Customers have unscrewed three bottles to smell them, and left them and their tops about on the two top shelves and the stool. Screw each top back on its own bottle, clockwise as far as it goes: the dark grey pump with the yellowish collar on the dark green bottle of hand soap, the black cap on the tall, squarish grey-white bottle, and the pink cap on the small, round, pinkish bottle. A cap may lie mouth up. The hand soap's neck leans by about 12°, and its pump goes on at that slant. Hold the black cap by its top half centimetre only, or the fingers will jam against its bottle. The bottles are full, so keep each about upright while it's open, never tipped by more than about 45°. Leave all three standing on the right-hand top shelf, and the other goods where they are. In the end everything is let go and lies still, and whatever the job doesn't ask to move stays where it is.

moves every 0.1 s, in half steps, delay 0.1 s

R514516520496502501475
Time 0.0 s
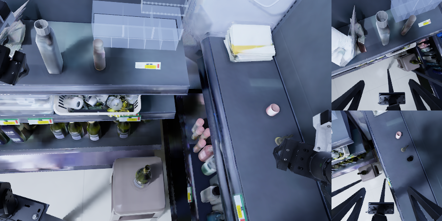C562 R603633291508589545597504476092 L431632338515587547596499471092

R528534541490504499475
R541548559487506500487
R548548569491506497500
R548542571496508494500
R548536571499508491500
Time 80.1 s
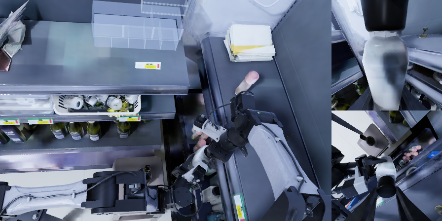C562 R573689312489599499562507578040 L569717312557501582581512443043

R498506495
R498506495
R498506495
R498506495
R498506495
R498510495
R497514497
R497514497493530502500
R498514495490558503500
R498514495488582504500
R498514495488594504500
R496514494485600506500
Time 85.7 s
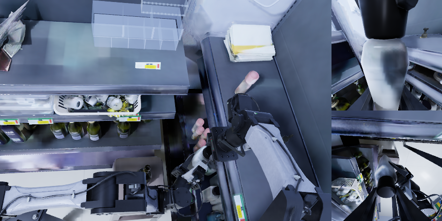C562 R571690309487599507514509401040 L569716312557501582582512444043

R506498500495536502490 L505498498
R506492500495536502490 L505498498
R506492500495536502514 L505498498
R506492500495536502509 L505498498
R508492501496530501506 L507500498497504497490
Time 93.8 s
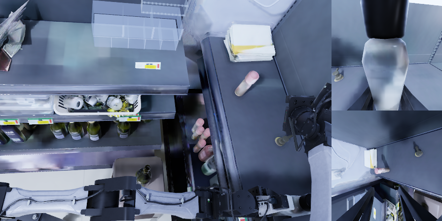C562 R620647332531566568513568428054 L617672266600496497497497400043

L501502504
L501504504
L501506504
L501506504
L499504502
L499506502
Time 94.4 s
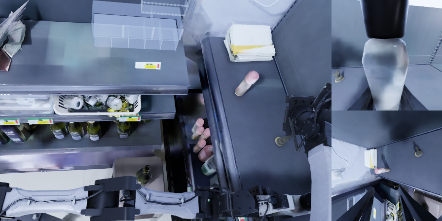C562 R620647332531566568513568428054 L617671266600495497497497400043

L499506502
L499504502
L500504500
L504528501
L508552503501498503490
L511570504
L511574506503498503490
L507560504
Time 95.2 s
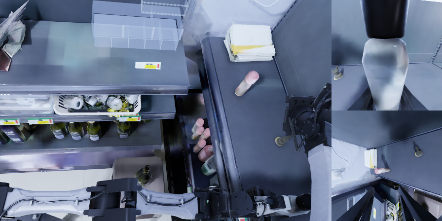C562 R620647332531566568513568428054 L618678266600496498498497400043

L505536504
L503514503
L503496503504498495490
L502504505
L501512503
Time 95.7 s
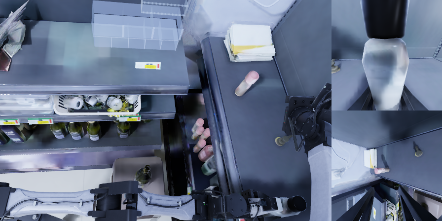C562 R620647332531566568513568428054 L619686267600497499499497400043

L501516503
L501518503
L501522503
L499526502
L499528502
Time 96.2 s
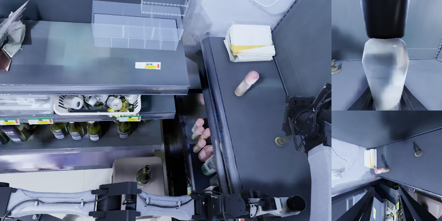C562 R620647332531566568513568428054 L619687267600494499499497400043

L499526502504500506490
L499526502504500506490
L499528502504500506490
L499526502
L499528502
L499526502
L499526502
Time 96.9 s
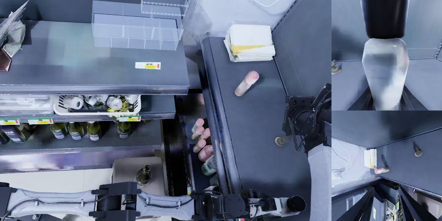C562 R620647332531566568513568428054 L619687267600494499499498400043

L500526500
L500524500
L500524500
L500524500500500506490
L500524500500500506490
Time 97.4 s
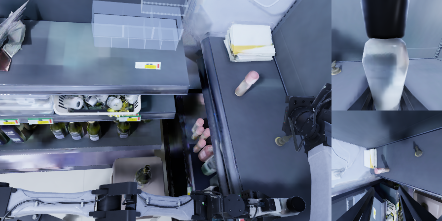C562 R620647332531566568513568428054 L619687267600493499499500400043

L500522500498500506490
L500522500498500506490
L500522500498500506490
L500522500500500506490
L500522500500500506490
L500522500500500506490
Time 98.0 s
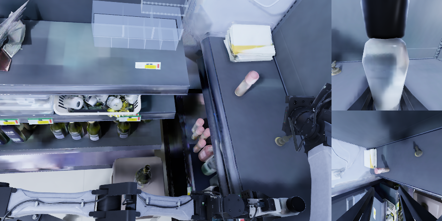C562 R620647332531566568513568428054 L619687267600493499499500400043

L500520500498500506490
L500520500498500506490
L500520500500500506490
L500520500500500506490
L500520500500500506490
L500520500500500506490
L500518500500500506490
L500518500
L500518500
L500518500
L500518500
L500518500
L500518500
L500516500
L500516500
L500516500
L500512500500500506530
L500506500500500506530
L500506500499500504527
L500470500498500493500
L502438501499500483500
L504426501499500478500
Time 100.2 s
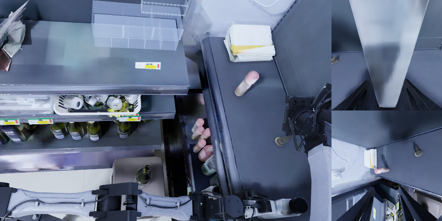C562 R620647332531566568513568428054 L618698267600505499499500400071

L487416500500500477500
L471410499500500477500
L448398499498500474521
L439374500495500471521
R506512500495496496510 L434382507493496470512
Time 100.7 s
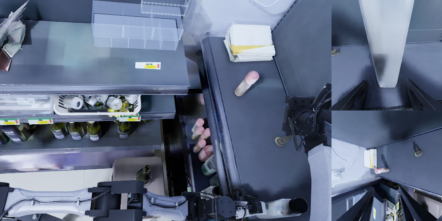C562 R620647332531566568513568428054 L611704267599511499499501400086

R515524501491494495510 L436388514491492470500
R518532502487492494505 L448390516489490469500
R518540504484490492500 L452402522488484473500
R517546506481488494500 L455412527486482474500
R517544506482488492500 L456404529486478472500
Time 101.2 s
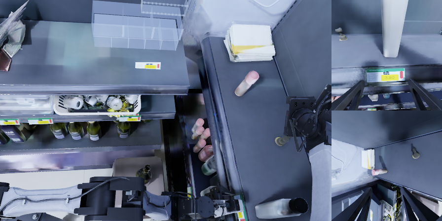C562 R622651331531569566515565425063 L595713269598520503504498400092

R513532505486490493500 L481370523490484463500
R507518504491492495500 L508342513491488457500
R503508503495494496500 L527326507493494451500
R503504503495496496500 L530328504495496454500
R501504503496496499500 L527336501496496456500
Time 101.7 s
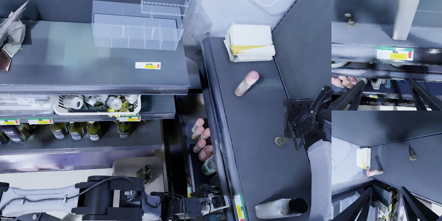C562 R624655332530572563519560422063 L587719272596524510512495401092

R501504503496496499500 L525344502497498459500
R501504503 L525346500497498459500
R501500503 L523354500498498461500
R508508503494496498500 L497400508495492471500
R515516501493496496500 L470462515490488486500
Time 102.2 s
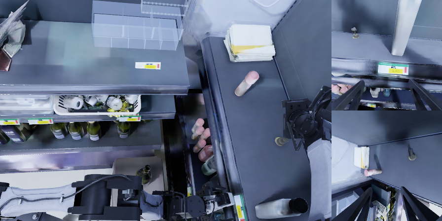C562 R624656331530573561521558421063 L590706273598514512513492401092

R522524499489494494500 L446524522487484500500
R517518499491496495500 L456544517489488507500
R515520499491496497500 L456550519489486507500
R515520499489494496500 L453542520487482506500
R522522499489494494500 L443550525485480507500
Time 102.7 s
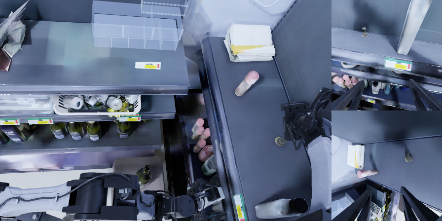C562 R627662331529577557524552418063 L581709276597516519521487403092

R518516498491496495500 L457534519488484504500
R518520498491496495500 L458528517489484502500
R518522498489494494500 L456526519489480502500
R522526497487494494500 L440540520489478507500
R518520496489496494500 L455530514492482504500
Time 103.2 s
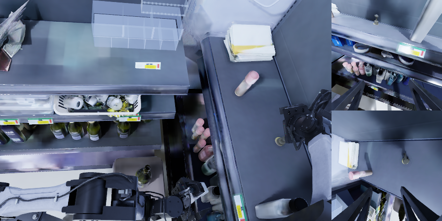C562 R630667330528580552528545415063 L570720281592525529534482408092

R518518496489496494500 L453530514494482504500
R521520494489496494500 L450530517496480505500
R527526495486496493500 L434542520497476509500
R522522493489498494500 L449532514497480508500
R522522493487496494500 L446530515501480509500
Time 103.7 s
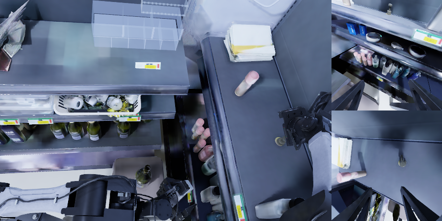C562 R634673330527584548532539414063 L559728284586533539546482413092

R524520491488496492500 L442532516503478510500
R529526491484496490500 L424542518506476515500
R526522492486498493500 L442532516504480512500
R526522492486498491500 L440532520504478512500
R527520490486498491500 L435536522504476512500
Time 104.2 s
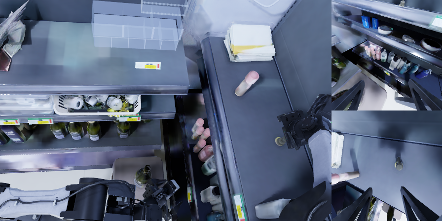C562 R637678329526586543537532413063 L548734286578538550557487419092

R532526488484496490500 L417548527505474516500
R527520490486498491500 L432542521506480515500
R527522488486498491500 L429548522506478515500
R529522489484498490500 L422556524505476516500
R533524490484496490500 L411566527504476518500
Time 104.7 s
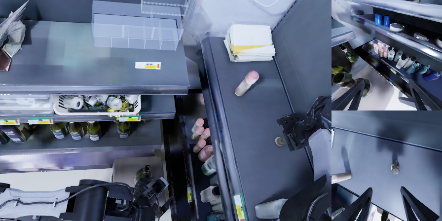C562 R640683328527589538541525412063 L538736289570540560568490427092

R529520489486498491500 L418568523504480520500
R525518488486498491500 L418572523504480520500
R521514488488500492500 L421574522504482520500
R522512491488500492500 L419576521503484522500
R520512490490500492500 L424574518503486522500
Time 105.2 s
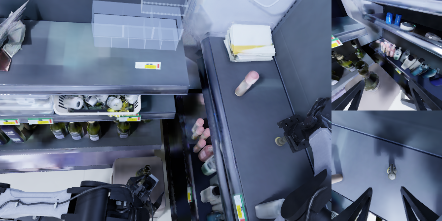C562 R644687327528590534545519413063 L530740293562540567576491435092

R518510489490502492500 L432566515504488520500
R517508489492502493500 L438562515504490520500
R516508491492502493500 L438560515504490520500
R517508493494502494500 L439560513506490521500
R517508493494502494500 L438560515506492521500
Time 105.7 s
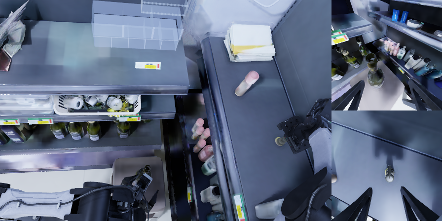C562 R645689327528591531547516413063 L525743294558541570579491439092

R517506493494504494500 L436560514505492523500
R516502495494504494500 L441556512506494521500
R514498496496504494500 L450548510504494518500
R512498496496504494500 L452548509504496518500
R509500492495504496500 L455546508504496518500
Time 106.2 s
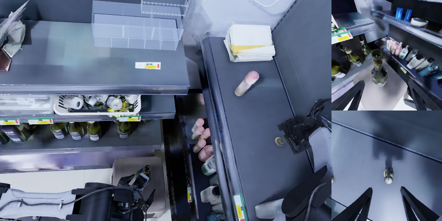C562 R646690327529591531548514413063 L523745295556542571581492441092

R509500492495504496500 L455546508504496520500
R508500494497504497500 L455546508504496520500
R504502493 L459542507504498518500
R502502494 L469530504503498516500
R501502496 L482518502502500511500
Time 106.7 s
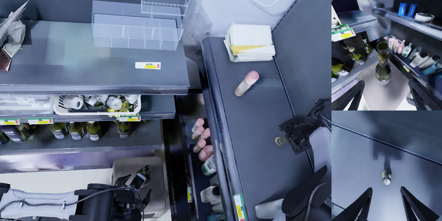C562 R648689326531591529547512412063 L519749296553544573582496443092

L493506502502500507500
hold
hold
hold
hold
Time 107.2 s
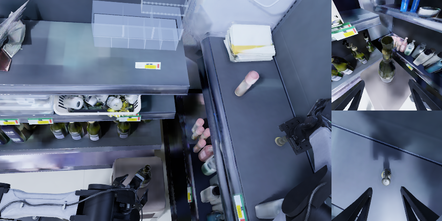C562 R648689326531591528546512412063 L517751296551545573582500443092

hold
L503498499
L503498499
L503498499
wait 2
R488510511492500506500 L510526501506492496500
R480520523484502509500 L518554504513484492500
R473524535479502512500 L524580504518478489500
R474516527482502509500 L509560505513482494500
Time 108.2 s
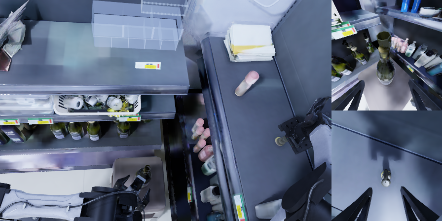C562 R648692327529593524545509411063 L519756296549541577584500446092

R496510507483504511500 L500556506516476491500
R527508488484508516500 L502556507520470486500
R538504488487510514500 L505556504520472486500
R527530482489508513500 L492552512520476490500
R503550480492504512500 L485538526522476493500
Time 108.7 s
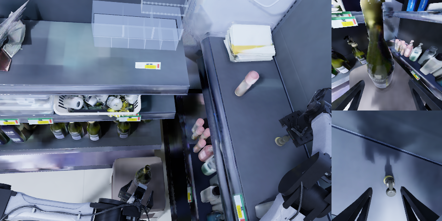C562 R653694331525595516541505409063 L523769296542529586590500456092

R489558490494500511500 L492534531520478490500
R486554497497498509500 L495522534515486494500
R487546506500498506500 L497510539510490497500
R492536512 L503500541505494498500
R493526514 L511496536502496494500
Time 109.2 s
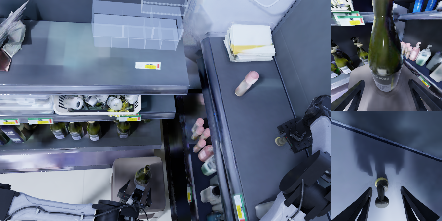C562 R652701327521597510539501408063 L522776299535521591593502464092

R495524515506498502500 L516496529502498494500
R493526514 L516500522500500494500
R494528513 L513504524
R492528512 L511506523
R492524512 L512506521
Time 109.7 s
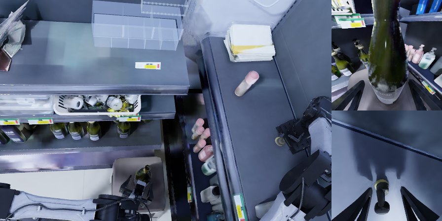C562 R653704327521597511539502408063 L523775304533518593594502466092

R492520512 L513506513498504495500
R492518512 L514504507496504494500
R492516512 L514504503496504494500
R492516510 L513504505496504494500
R492514510 L513504505496504494500
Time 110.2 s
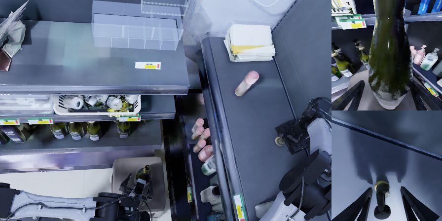C562 R653705327521597511539502408063 L523775306532518593594503467092

R493508508 L511504504496504494500
R496504505 L506504502
L502504501
hold
hold
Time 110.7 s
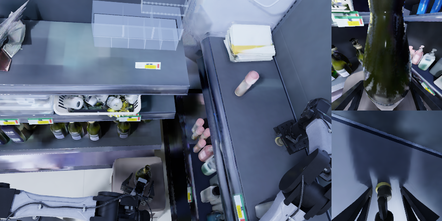C562 R652707328520597513540504408063 L524776306534519592594500465092

hold
hold
L501500504503500499500
L502500507507500498500
L503500510510500497500
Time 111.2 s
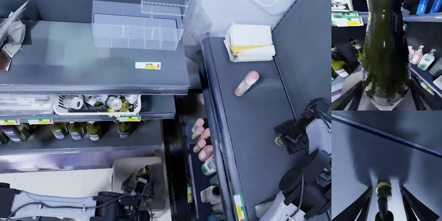C562 R652707328520597513540504408063 L525776306535518592594499465092

L502498511510500497500
L501494509507498498500
L502490505505498498500
L504488501
L502492501
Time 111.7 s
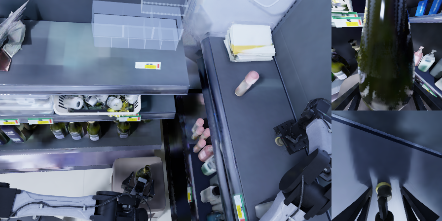C562 R652707328520597513540504408063 L525777308536515592593500464092

L499494502
L497496501
L497496501
L497496501
L496498501
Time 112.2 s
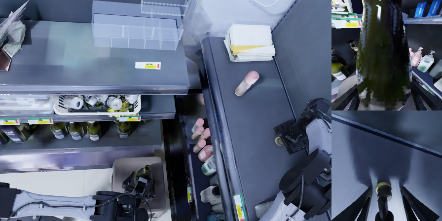C562 R652707328520597513540504408063 L526776308536514592593499464092

L496498501
hold
hold
hold
hold
hold
